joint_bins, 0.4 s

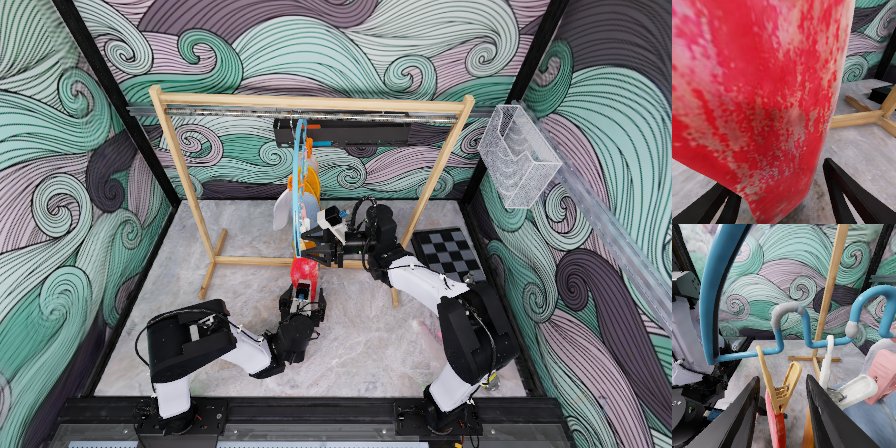R joints 24 94 60 33 -67 -1, 308 13 295, -3 100 -1, 100 3 -1, 44. L joints -64 110 33 61 -58 -8, 292 22 105, 98 -10 -15, -11 -99 -10, 76. Camera -129 -61 880, 65 0 -76, 0 -100 0

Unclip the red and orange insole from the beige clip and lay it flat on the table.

133 132 129 132 133 128 120 122 136 159 70 87 89 209
